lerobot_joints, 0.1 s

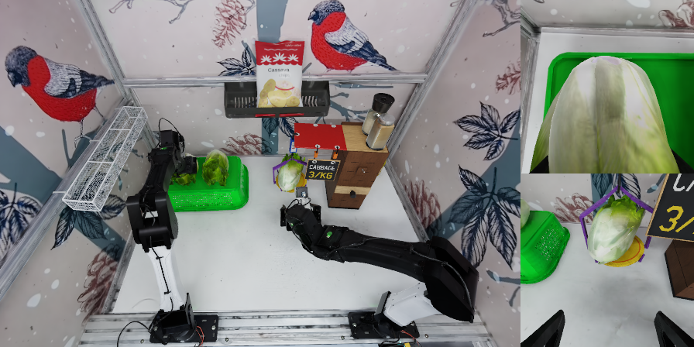R joints 53 85 51 -2 43 26, 330 -60 173, 89 7 -44, 8 -100 1, 86. L joints 8 124 113 -45 3 5, 549 377 145, 55 4 -84, 5 -100 -2, 73. Camera -130 67 884, 66 0 -75, -2 -100 -1
{"right_j1.pos": 52.7, "right_j2.pos": 85.3, "right_j3.pos": 51.1, "right_j4.pos": -2.0, "right_j5.pos": 42.6, "right_j6.pos": 25.8, "right_grip.pos": 93, "left_j1.pos": 8.4, "left_j2.pos": 123.5, "left_j3.pos": 112.6, "left_j4.pos": -45.2, "left_j5.pos": 3.0, "left_j6.pos": 4.8, "left_grip.pos": 79}

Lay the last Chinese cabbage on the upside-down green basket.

{"right_j1.pos": 52.7, "right_j2.pos": 85.3, "right_j3.pos": 51.1, "right_j4.pos": -2.0, "right_j5.pos": 42.6, "right_j6.pos": 25.8, "right_grip.pos": 93, "left_j1.pos": 8.4, "left_j2.pos": 123.6, "left_j3.pos": 113.5, "left_j4.pos": -45.7, "left_j5.pos": 4.2, "left_j6.pos": 5.0, "left_grip.pos": 36}
